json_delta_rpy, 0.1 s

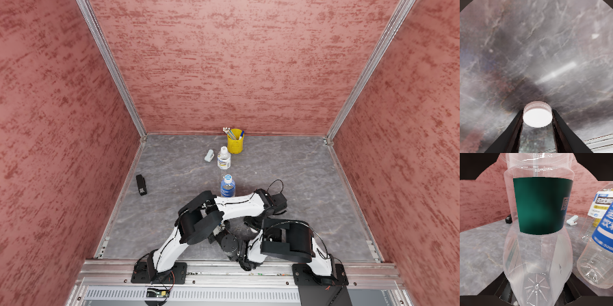R 195 134 78, 79 61 -9, 62 -79 1, 58. L 174 -71 14, -1 0 -100, -50 -86 0, 39. Camera -118 51 875, 64 -1 -77, 1 -100 2

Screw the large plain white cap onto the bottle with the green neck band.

{"right": {"grip": 0.18}, "left": {"position": {"x": -0.2, "y": 0.1, "z": 2.4}, "grip": 0.00}}
